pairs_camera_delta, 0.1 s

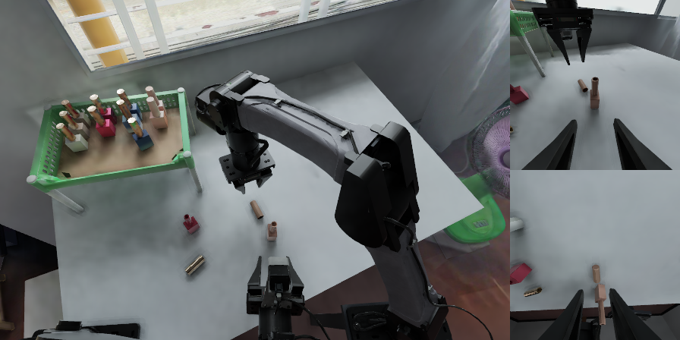R -11 35 603, 7 61 79, 92 -33 18, 37. L 39 191 537, 3 -68 73, 100 2 -2, 53. Camera 622, 3 -49 -87

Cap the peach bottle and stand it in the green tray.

R: position x=+6 y=+23 z=+3 rotation rx=-8.1 ry=+0.0 rz=-2.7 grip=+1 | L: position x=-1 y=-3 z=+4 rotation rx=+1.5 ry=-1.8 rz=+0.0 grip=+1
